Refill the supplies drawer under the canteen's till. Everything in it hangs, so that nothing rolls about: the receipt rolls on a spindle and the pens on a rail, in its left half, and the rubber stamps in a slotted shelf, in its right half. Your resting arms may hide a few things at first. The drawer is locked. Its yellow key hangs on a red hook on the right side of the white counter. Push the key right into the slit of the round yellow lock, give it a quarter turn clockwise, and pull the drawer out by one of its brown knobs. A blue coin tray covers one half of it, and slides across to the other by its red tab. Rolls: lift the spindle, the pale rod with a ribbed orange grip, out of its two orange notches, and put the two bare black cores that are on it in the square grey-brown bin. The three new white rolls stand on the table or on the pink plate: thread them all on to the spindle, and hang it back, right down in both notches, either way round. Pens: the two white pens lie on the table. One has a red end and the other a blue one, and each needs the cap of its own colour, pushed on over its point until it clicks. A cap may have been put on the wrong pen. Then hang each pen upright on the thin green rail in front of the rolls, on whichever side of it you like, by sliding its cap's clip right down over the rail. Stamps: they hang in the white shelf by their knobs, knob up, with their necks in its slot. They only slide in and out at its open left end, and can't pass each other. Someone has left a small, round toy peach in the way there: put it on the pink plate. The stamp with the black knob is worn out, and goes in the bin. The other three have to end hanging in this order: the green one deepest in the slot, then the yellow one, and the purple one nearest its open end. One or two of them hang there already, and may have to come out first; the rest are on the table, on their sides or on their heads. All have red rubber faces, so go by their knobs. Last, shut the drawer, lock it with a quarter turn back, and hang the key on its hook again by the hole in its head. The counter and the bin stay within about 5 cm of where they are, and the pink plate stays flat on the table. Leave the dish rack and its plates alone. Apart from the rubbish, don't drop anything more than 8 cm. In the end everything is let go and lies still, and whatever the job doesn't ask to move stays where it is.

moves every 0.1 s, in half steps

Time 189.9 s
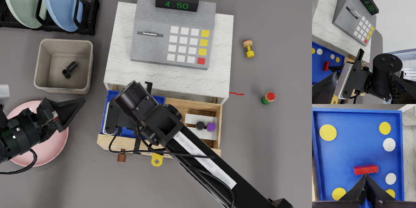C574 R492692297475592530518474595000 L466643290566547558556417504062

R569456478 L514512501492494500500
R601486477499506488500 L528526503484488501500
R615496472499506484500 L532534506478482501500
R587496485501506486500 L516524509484484501500
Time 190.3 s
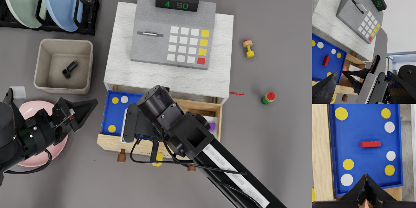C574 R502687292472591529518475595000 L471648290563553557556419514062

R585496486501506486500 L518522509484484501500
R593498477499506486500 L526526507482482501500
R609494470499506486500 L532534506476480499500
R587496481499506486500 L518524505484484499500
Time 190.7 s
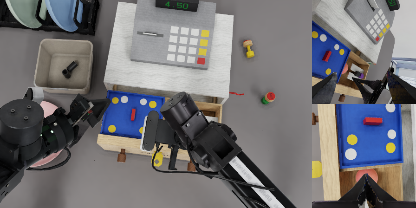C574 R512684288471591530518474595000 L477653290558560556555421527062

R585498480499506484500 L518522507484484501500
R595500469497506484500 L526526507480482501500
R610494464497506484500 L532536506476480501500
R587500475497506486500 L518526503484484501500
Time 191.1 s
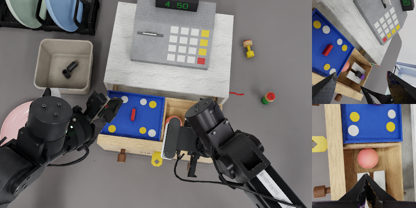C574 R522682284471591531518473595000 L483657291553567553553426540062

R585502472495506484500 L518524505484484501500
R592502465495504484500 L524526507480482501500
R608496458497504486500 L532538506476480501500
R584502468495506486500 L516528503484486503500
